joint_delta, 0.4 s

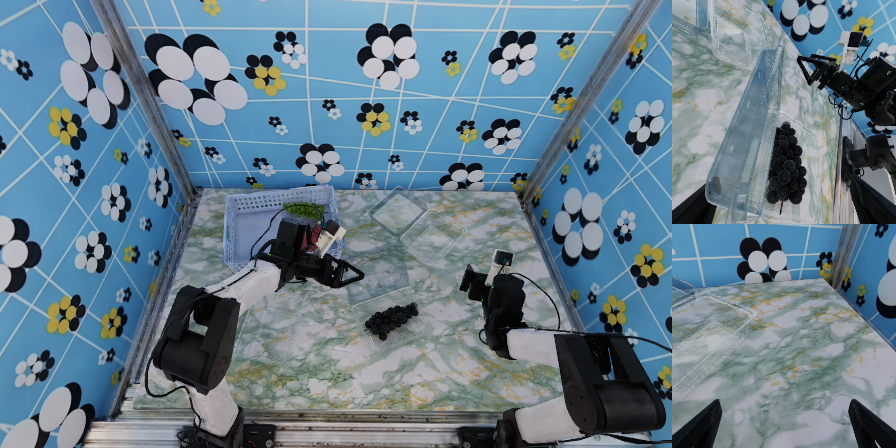R joints 3 87 22 42 14 5, 384 -331 88, 90 -22 -38, -23 -97 3, 95. L joints -20 100 62 -6 57 -9, 348 36 146, 10 -91 -39, -62 -37 69, 90. Camera -95 73 900, 62 0 -79, 1 -100 1

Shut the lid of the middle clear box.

L453407498440427462501
